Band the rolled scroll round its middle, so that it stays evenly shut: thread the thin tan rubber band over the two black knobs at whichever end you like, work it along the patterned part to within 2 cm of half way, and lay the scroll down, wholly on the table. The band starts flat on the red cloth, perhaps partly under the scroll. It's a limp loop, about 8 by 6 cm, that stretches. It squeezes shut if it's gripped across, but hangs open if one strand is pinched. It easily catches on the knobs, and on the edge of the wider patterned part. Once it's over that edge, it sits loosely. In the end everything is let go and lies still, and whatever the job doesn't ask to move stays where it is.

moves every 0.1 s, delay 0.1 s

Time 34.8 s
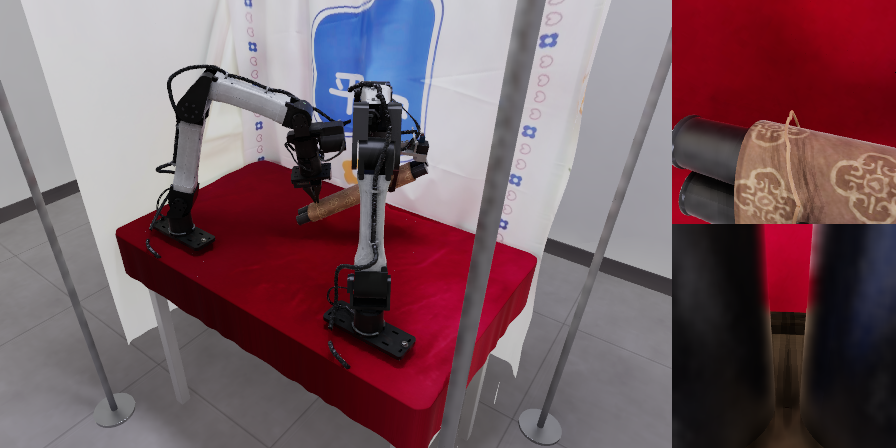C533 R535657537532594509494511401064 L484675544512599511599489497002

R498501499 L495493509500503494500
R498501499 L501490500500503494500
R498501499 L502490493500502494500
R498501499 L501492486500502495500
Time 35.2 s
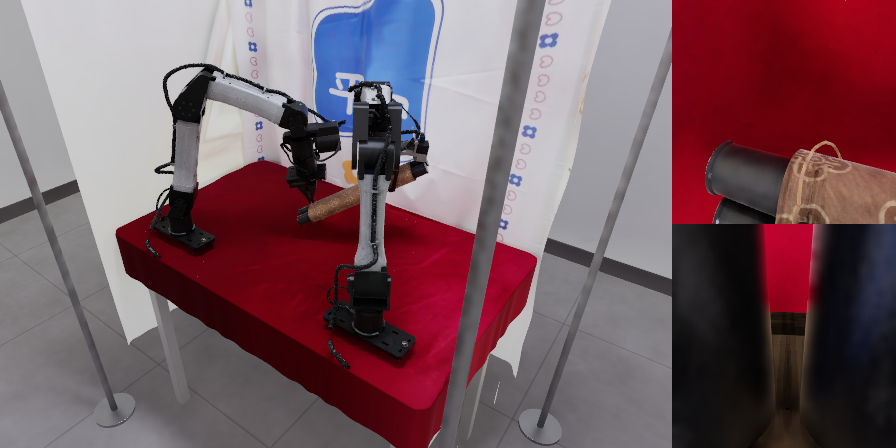C533 R535657537532594509494511401064 L483676546512599511599488496002

R498501499 L501492481500501495500
R498501499 L500493476500501495500
R498501499 L500493476501500495500
R498501499 L502491484501499496500
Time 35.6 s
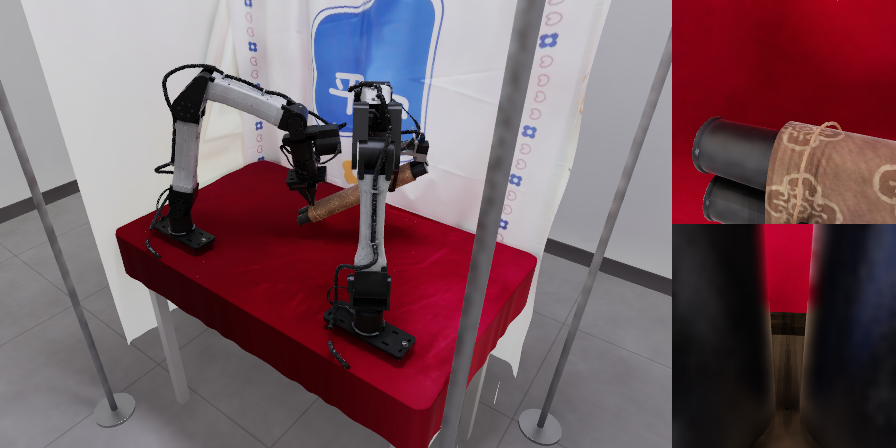C533 R535657537532594509494511401064 L483676541513599510599488493002

R498501499 L504489491501498496500
R498501499 L511485499501498496500
L518480503501499495500
L522478506501499496500
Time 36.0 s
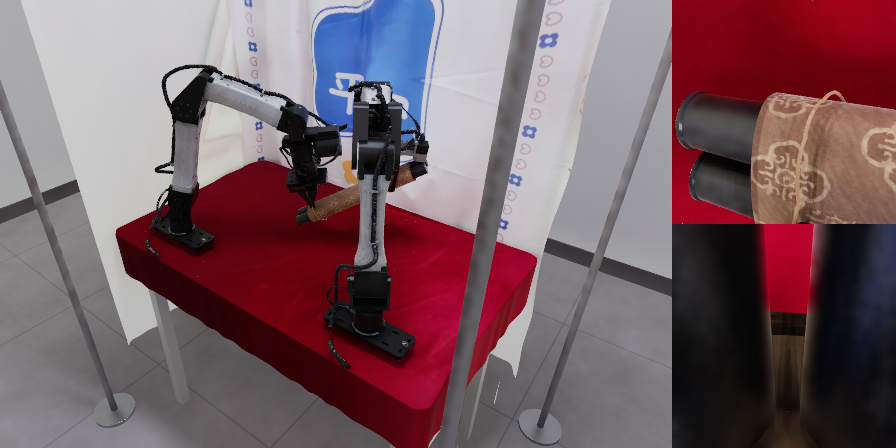C533 R535657537531595509494511401064 L486673539517598510598484494002

L519483507
L509490507
L501495505
L495497502
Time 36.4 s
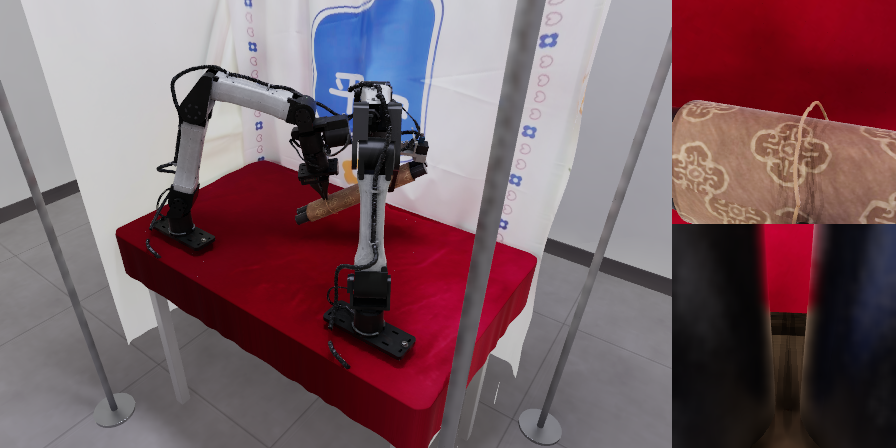C533 R535657537530595509494511401064 L492670540519598510598482495002

L496497501
L498496501
L498496501
L499496501
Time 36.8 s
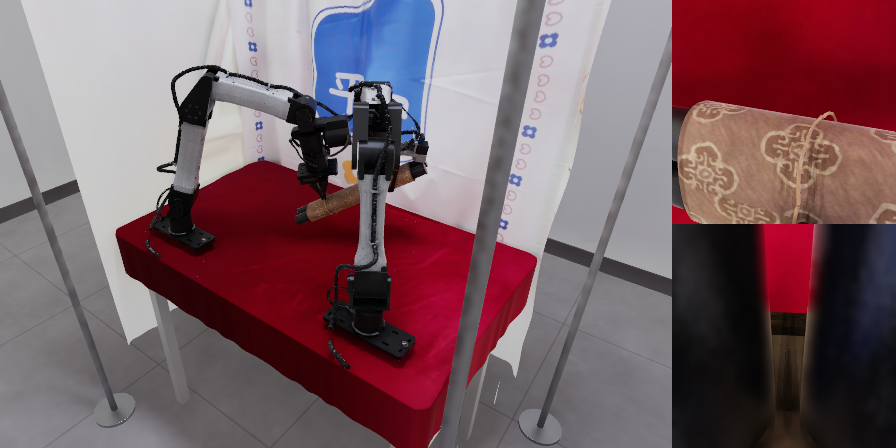C533 R535657537530595509494511401064 L491670540518598510598483495002

L499496501
L499496501
L499496501
L499496501
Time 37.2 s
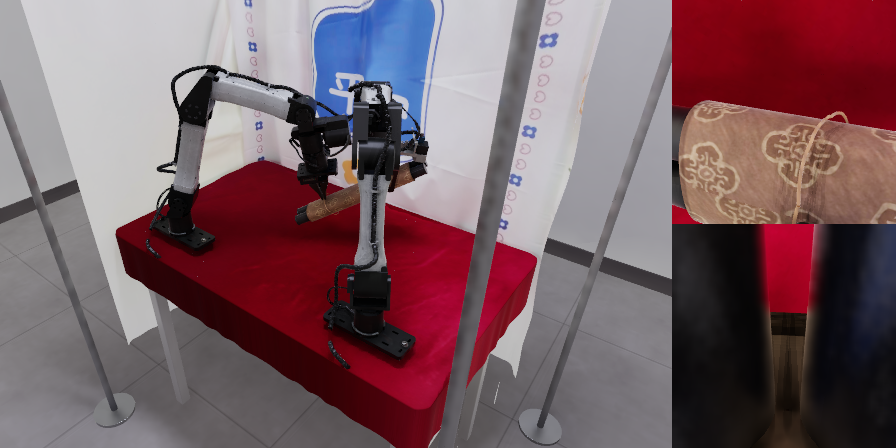C533 R535657537530595509494511401064 L491670540517598510598483495002

L499497501
L499498501
hold
hold
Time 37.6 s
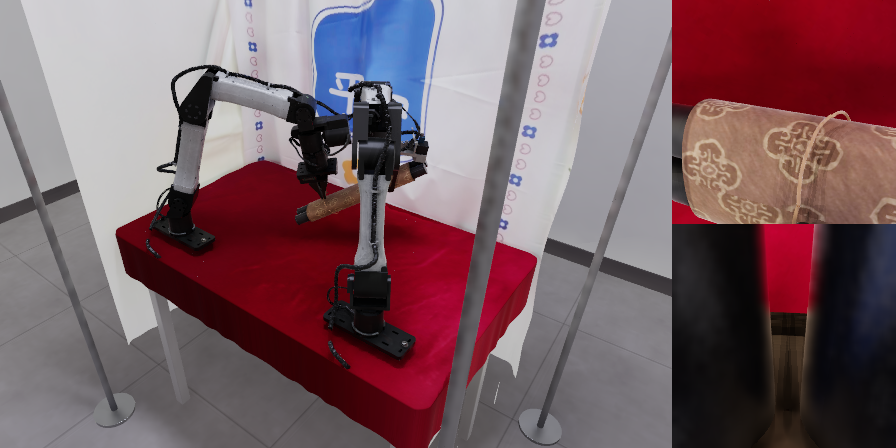C533 R535657537530595509494511401064 L491669541517598510598483494002

hold
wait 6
L509495501500501494500
L517492502500501489500
L525487500500502484500
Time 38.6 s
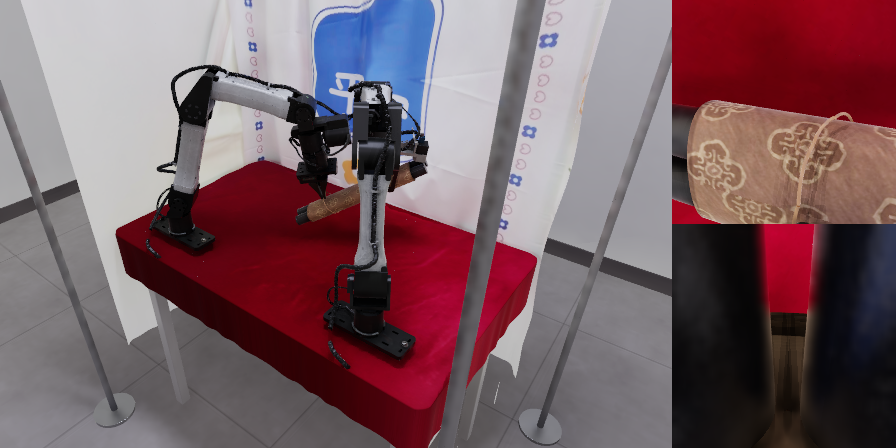C533 R535657537531595509494511401064 L491669541517598511598483494002

L531483499499502480500
L532481498499502477500
L532479497499502476500
L531479497498502475500
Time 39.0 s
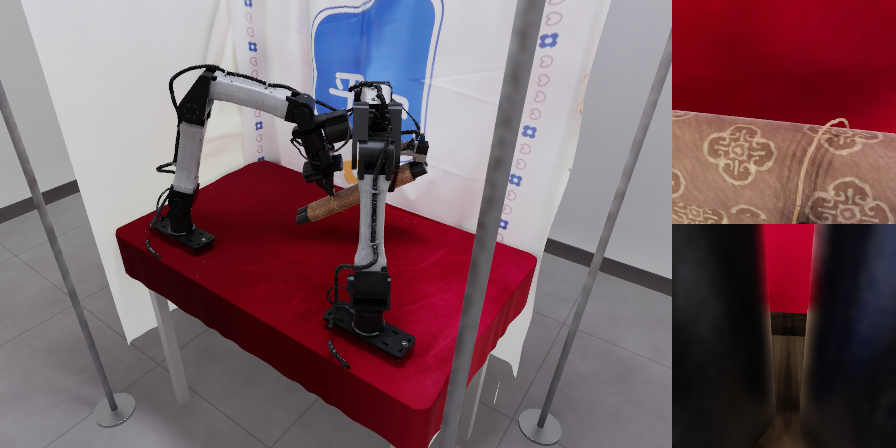C533 R535657537531595509494511401064 L498666541532594510595469492002

L531479496498503474500
R500502500 L530481495498503475500
R500503500499500501490 L530481495498503475500
R501510500499500504490 L531484494497504475500
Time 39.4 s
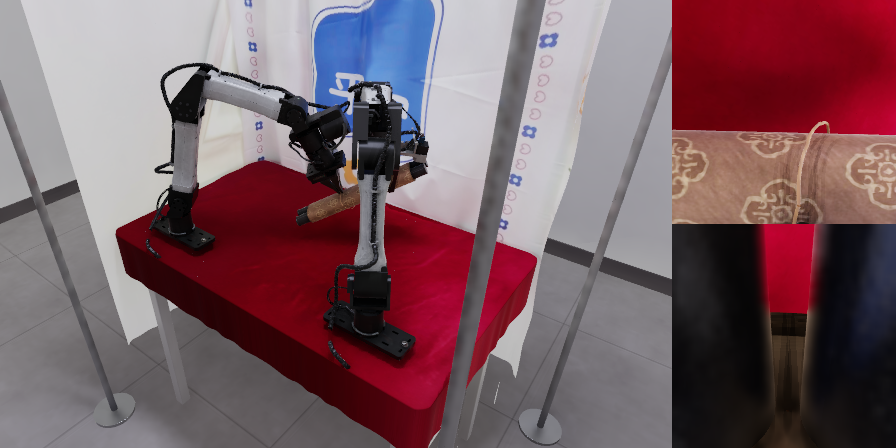C533 R535657536531595508494510401064 L504665540547588510588454491002

R501515501499500506490 L530488493496504476500
R499526502499499511490 L530495493495504478500
R499532506500499515490 L529499494494504481500
R498540509501498519490 L525506495494504490500
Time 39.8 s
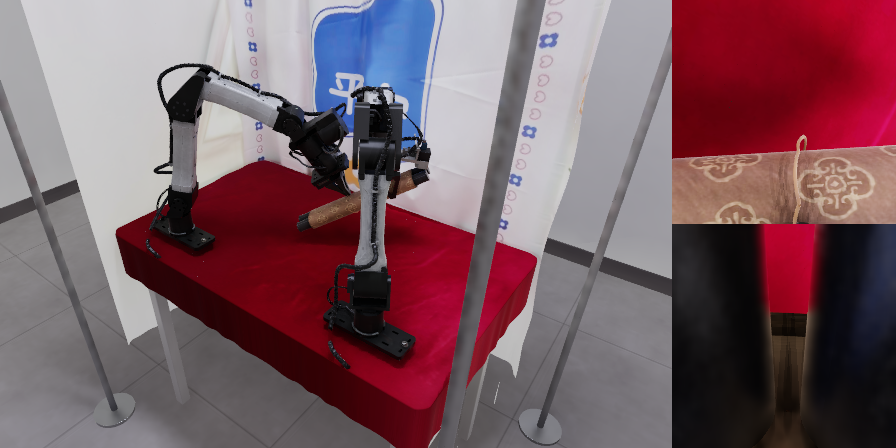C533 R536663533527596503491505401064 L509667540558581508581443490002

R498545512502498521490 L522515495494503499500
R496536513502497517490 L517515495495503501500
R495540515502496518490 L512519495494503505500
R494546516501496520490 L503522496494502509500
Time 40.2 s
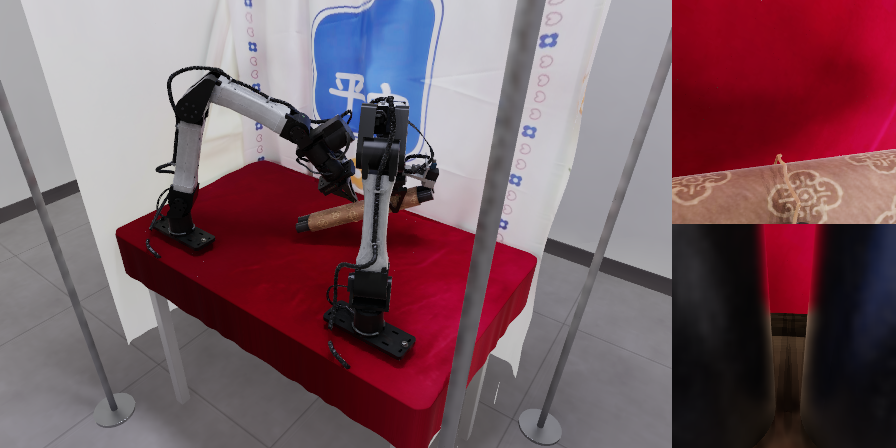C533 R538671532514599502489503401064 L512672540556583505583445491002

R494541514501496518490 L503518496494502507500
R495544512500497518490 L500523495494502510500
R495542512501497518490 L498523496494502510500
R494537512501497516490 L501518496495502508500
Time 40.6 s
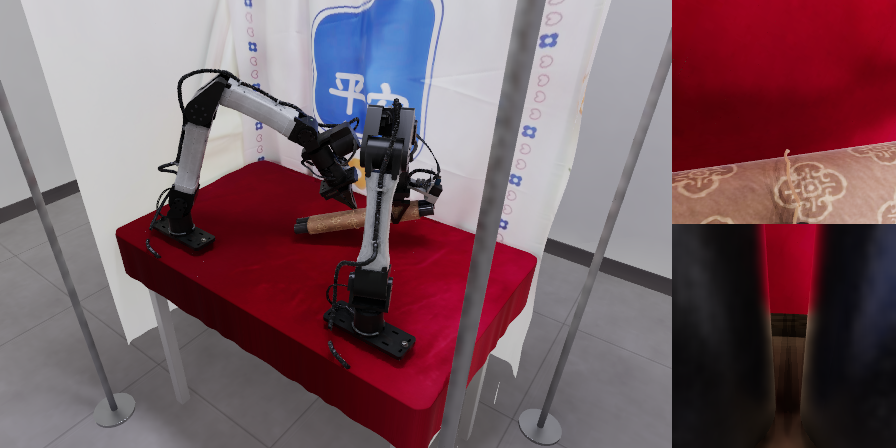C533 R539681533501600500489500401064 L512678540547588503588454492002

R495537510501497516490 L499518496495502508500
R494533510501497515490 L499516496495502508500
R493531509501497515490 L501514496495501507500
R493528508501497513490 L501513496495501505500
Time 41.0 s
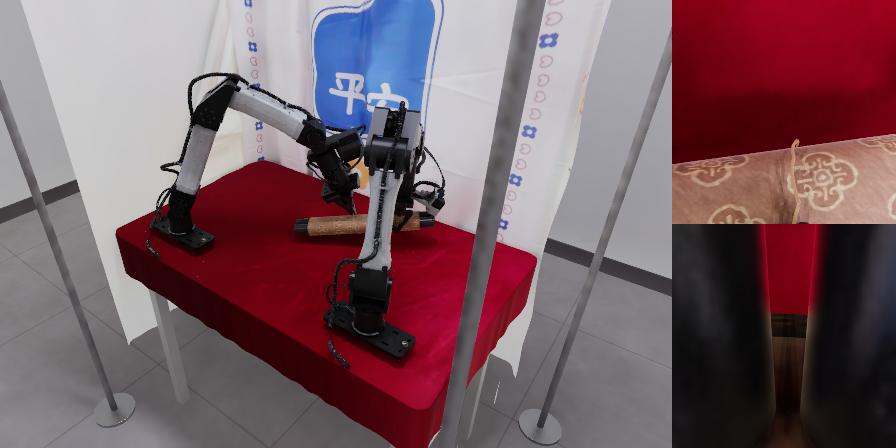C533 R540688534492600499488498401064 L511682540539592501592461492002

R493526507501497511490 L500513495496501504500
R493524506501497509490 L501512495496501502500
R494524506500498509490 L503512495496501501500
R494525505500498508490 L505512495496501500500
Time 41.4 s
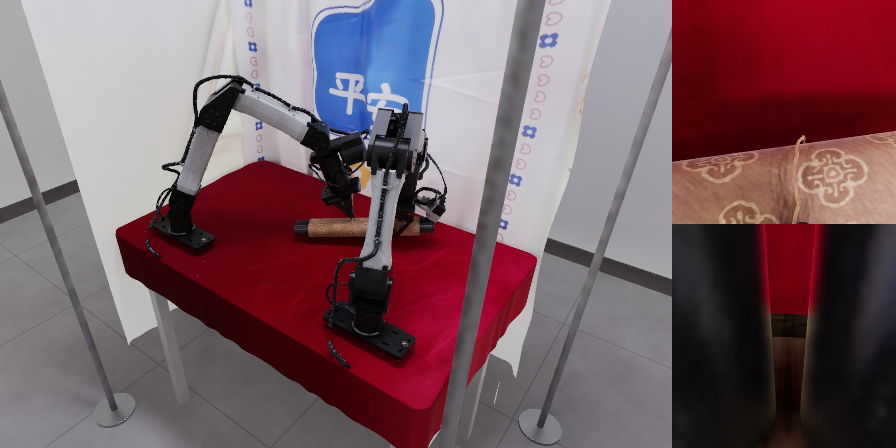C533 R540691534489599500490498401064 L510685540535594501593465492002

R494523505500498508490 L505511496496501500500
R494522504501498508490 L506511496496501499500
R494521505501498508490 L506511496496501499500
R494520504500499507490 L506509496496501498500
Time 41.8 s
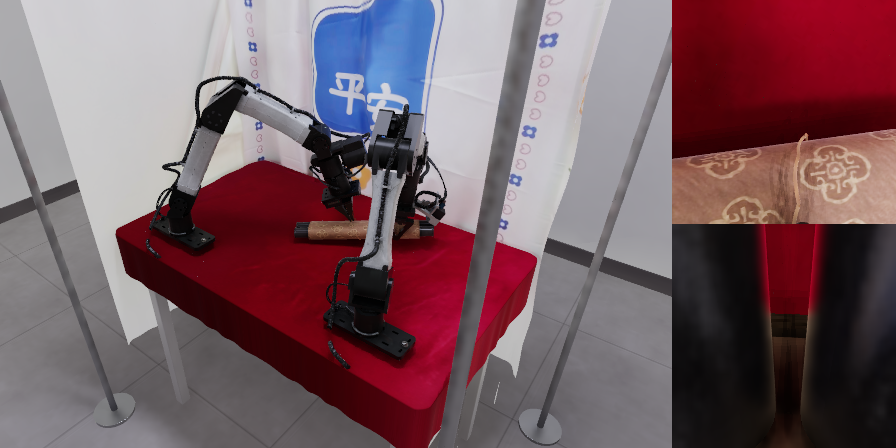C533 R540694534488599500490498401064 L510687540533594501594467492002

R494518504500499507490 L507508496496501498500
R494517504500499507490 L507507496496501498500
R494517504500499507490 L507507496496501498500
R494516503500499507490 L507506496497501498500
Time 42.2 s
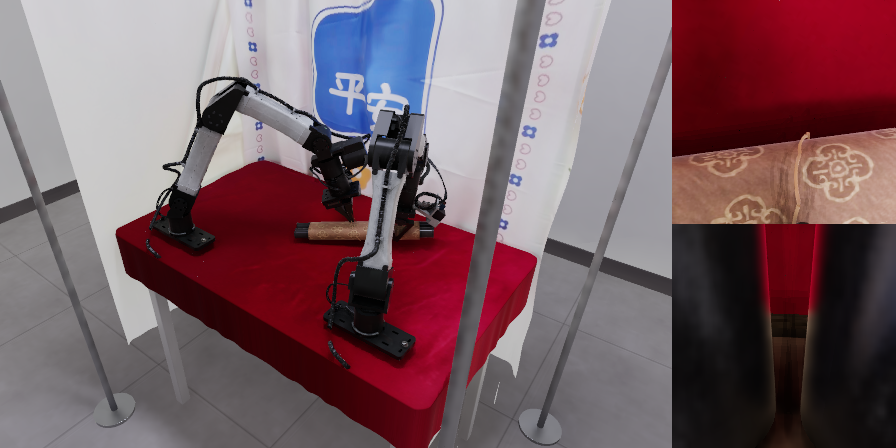C533 R540694534488599500490499401064 L510687540533594501594467492002

R494516503500499507490 L507505496497501497500
R494516503500499507490 L507505496497501497500
R494516503500499507490 L507505496497501497500
R494516503500499507490 L507505496497501497500
R495514502500499506490 L507505496497501497500
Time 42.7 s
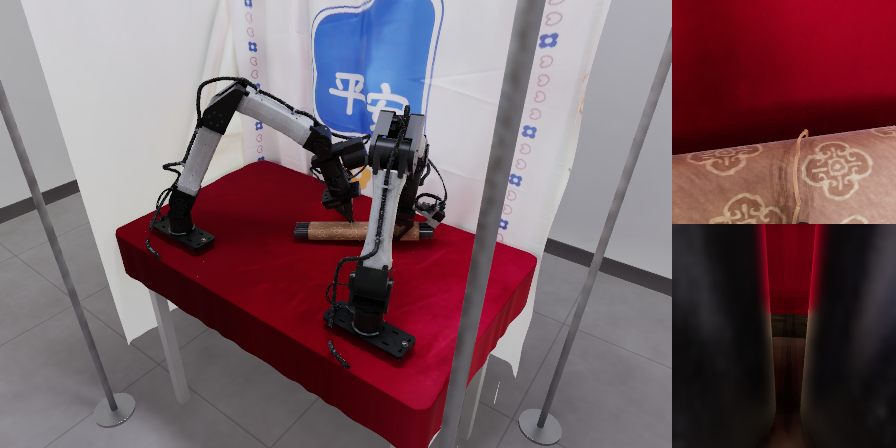C533 R539696535484599500490498401064 L510687540533594500594467492002

R496509502500499503490 L506506496497501498500
R498504501 L503506497
R499502501 L500505498
R499502501 L499504499
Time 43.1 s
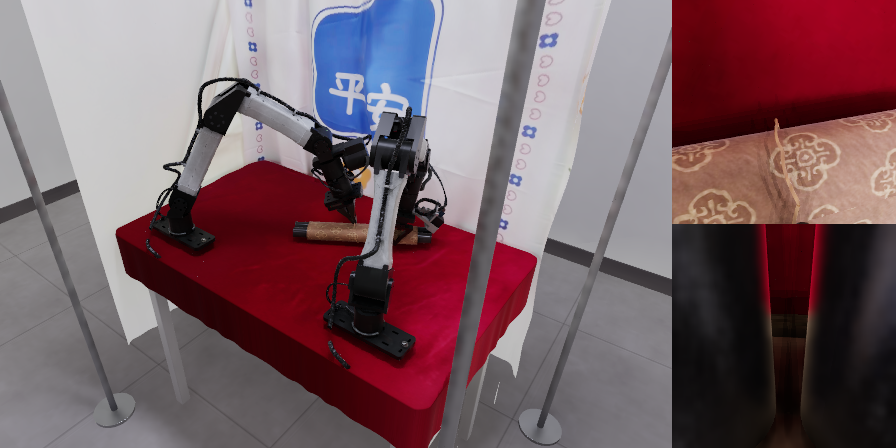C533 R539698535482598500490498401064 L512688539535594498593465492002

R499502501 L499503500
R499502500 L498503500
R499502500 L498504500
R499502500 L498503500
L498503500
L498504500
L498503500
L498503500
L498504500
L501504499
R501502500 L504504499
R501502500 L507505499
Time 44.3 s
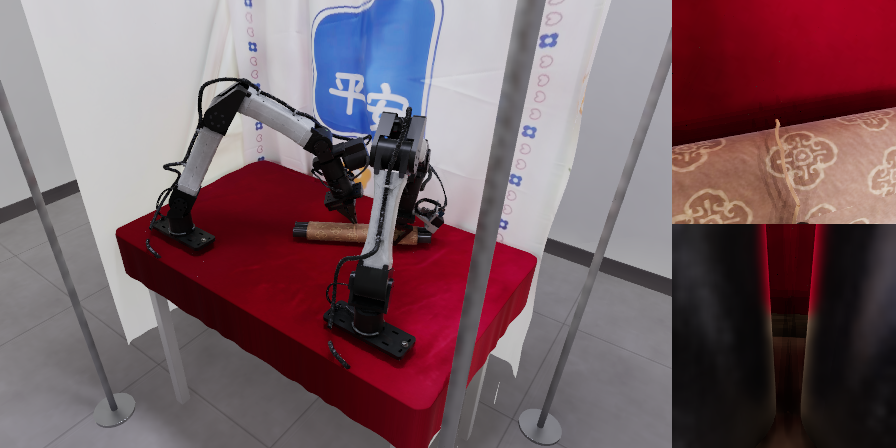C533 R539698535481598500490498401064 L512689539535594498593465492002

R501503500 L510502498
R501503500 L509499498
R501503500 L508500498
R501504500 L508500498
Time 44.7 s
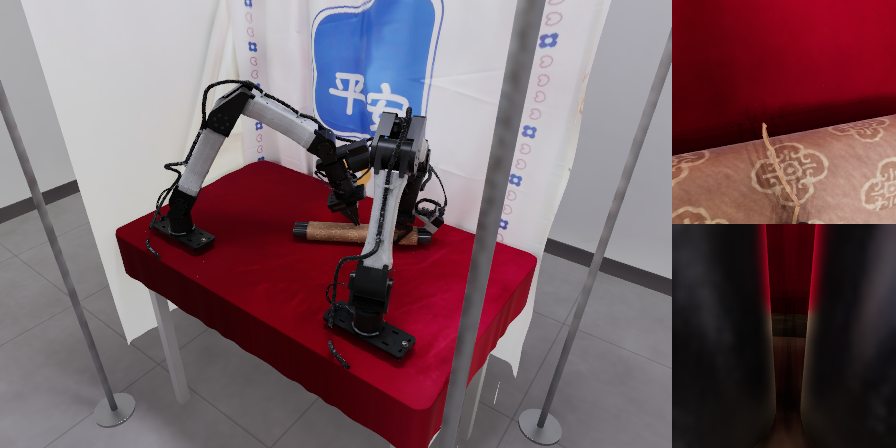C533 R539698535481598500490498401064 L514689539535593498593464492002

R501503500 L507500498
R501503500 L503501498
R501503500 L500501498
R501503500 L499501498
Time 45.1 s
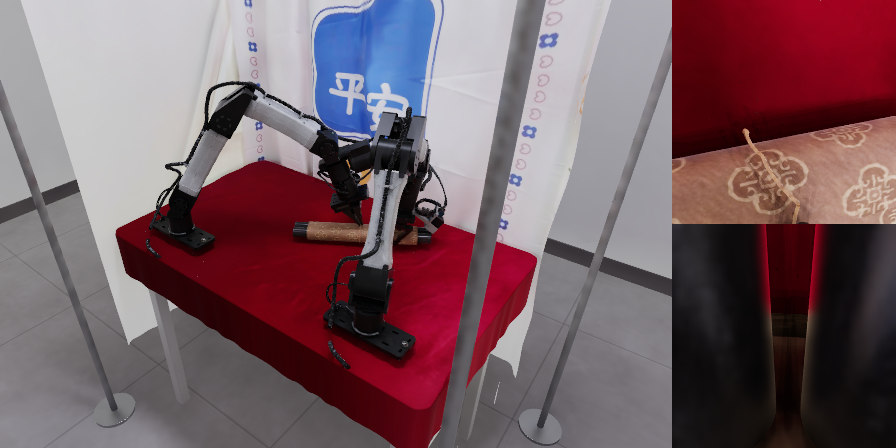C533 R539698535481598500490498401064 L516689539536593498593464492002

R501503500 L499500497
R500503500 L499500497
R500503500 L499500498
R500503500 L499500498
R500503500 L499500498
R500503500 L499500498
R500503500 L499500497
R500502500 L499500497
R501502500 L499500498
R501502500 L498500498
R500502500 L498500498
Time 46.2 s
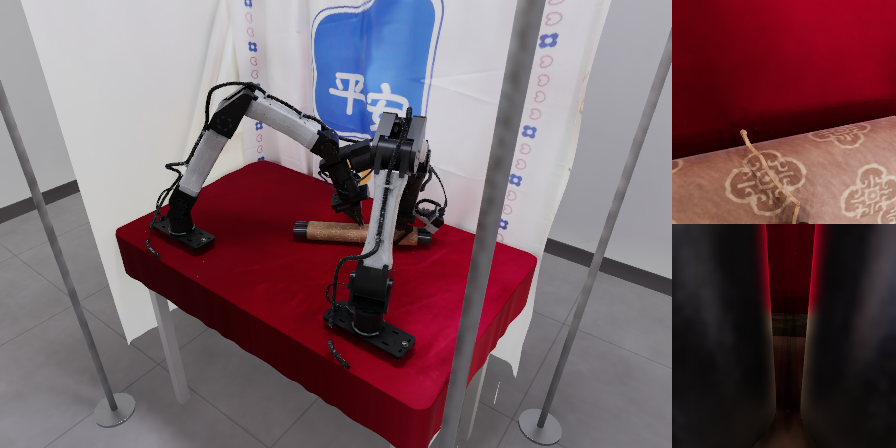C533 R539698535481598500490498401064 L517689539536593498593464492002

L498500498
L498500498
R500502500499500500531 L498500498499500501520
R501502500499500500531 L498500498499500501520
R501501500499500500527 L497502498499500501512
R500495499 L496504498
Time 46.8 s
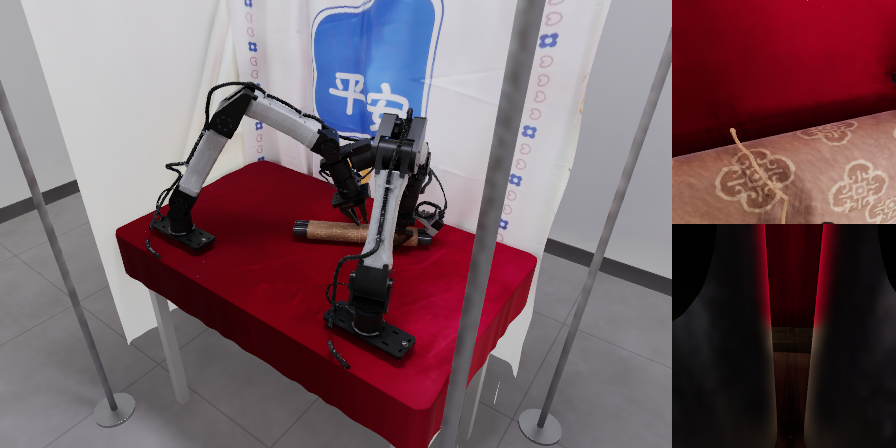C533 R539700535481598499490497401093 L517689539537593498593463492021

R499494500 L496504498
R499494500 L495504499
R499493500 L495504499
R499493500 L495504499
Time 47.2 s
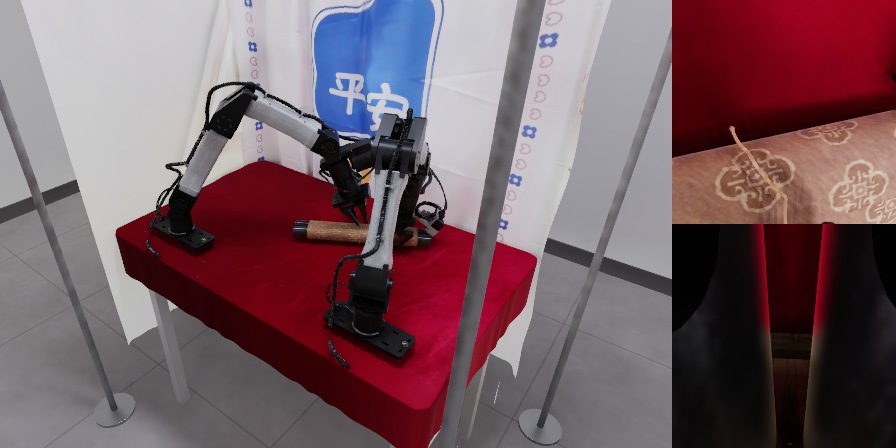C533 R539700535481598499490497401093 L517689539537593498593463492021

R499494500 L495504499
R499494500 L495504499
R501477500 L484485500500500505500
R502461500502500500500 L474465501501500507500
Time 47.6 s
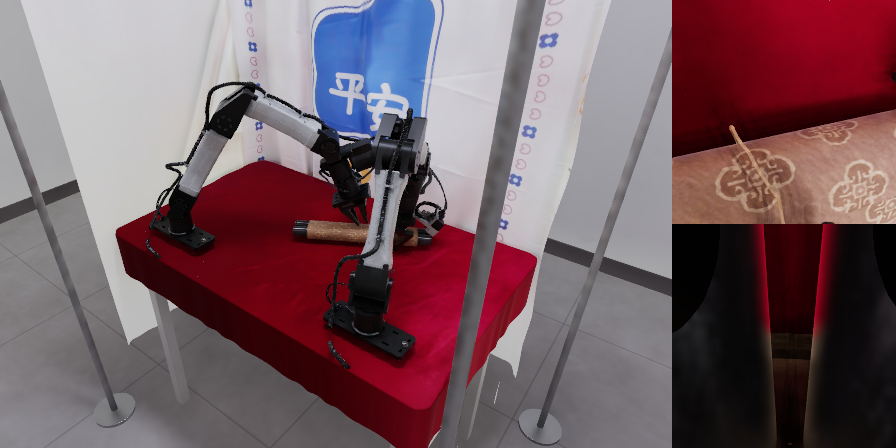C533 R539700535481598499490497401093 L517689539537593498593463492021

R504446500 L465446502501500509500
R504432500503499499500 L461428503501500507500
R503438500503499499500 L475433503
R503434496503500499500 L473432504502500502500
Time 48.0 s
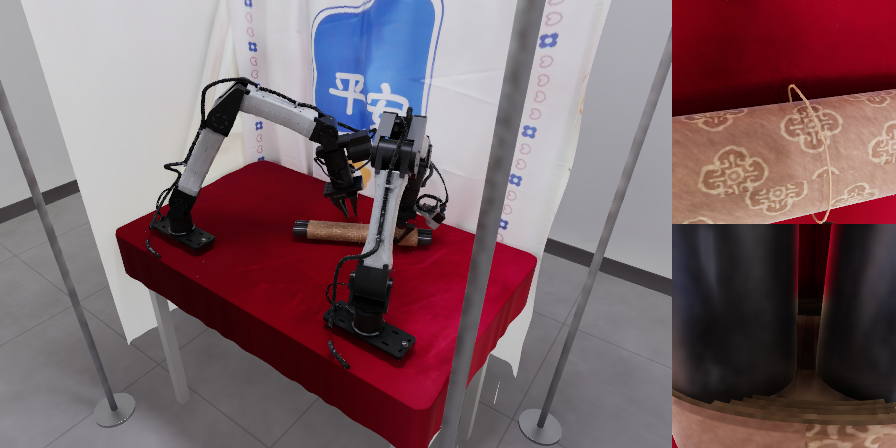C533 R540692537482598500491498400094 L509677539527596497596473493021

R503431493 L467436506502500505500
R504425492503500500500 L461431507502500507500
R505419492504500499500 L456424508502500507500
R502434488 L463440507502500504500
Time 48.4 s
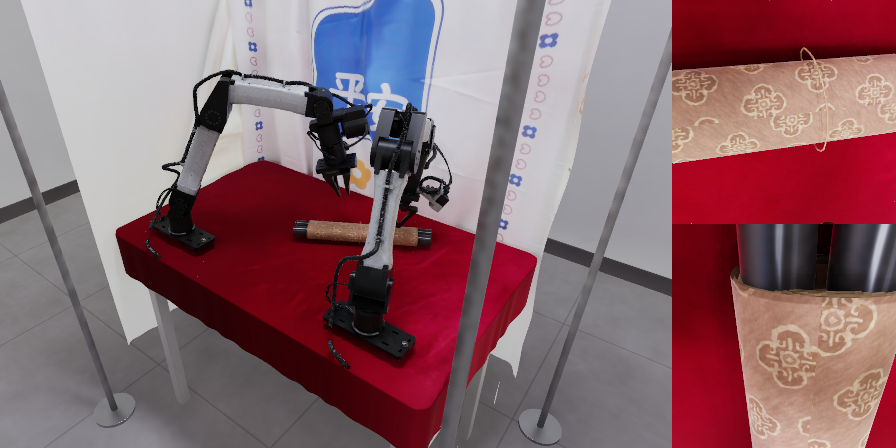C533 R542679539482598502491500400094 L503661539521598497597478493021

R499451486 L470461506502500503500
R497466484 L477480505502500503500
R498471487 L486486505
R499471490 L492485505
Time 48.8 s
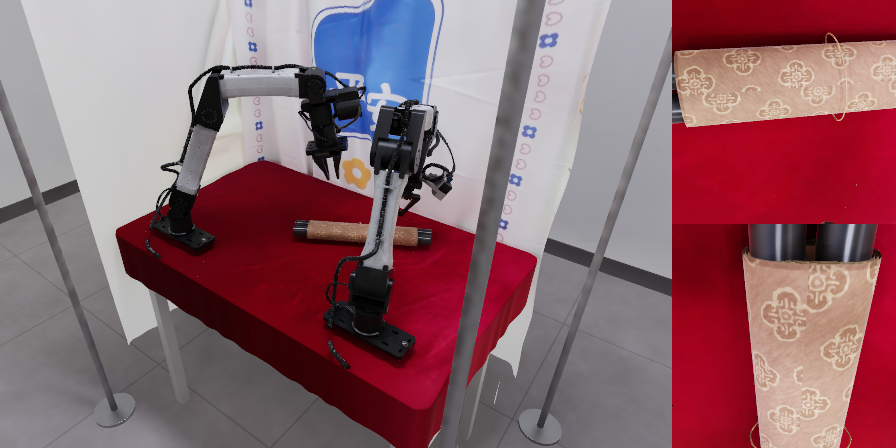C533 R541674537482598501491499400094 L497654539517599497598483493021

R500473493 L495485505502500497500
R500478495 L496485505502500496500
R499489497 L496485505502500496500
R499498498 L496484505502500496500
